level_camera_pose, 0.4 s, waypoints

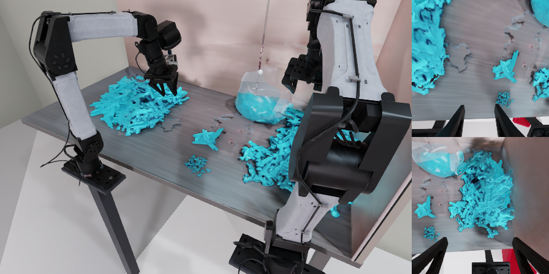R 261 285 535, 26 87 43, 85 1 -52, 95. L -130 417 791, 22 97 12, 94 -18 -29, 43. Camera 602, 0 62 79, 100 0 0
R565571384526587543585501448095 L467604448522597512594482471043

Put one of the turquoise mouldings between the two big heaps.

L498634441503600500599497515043
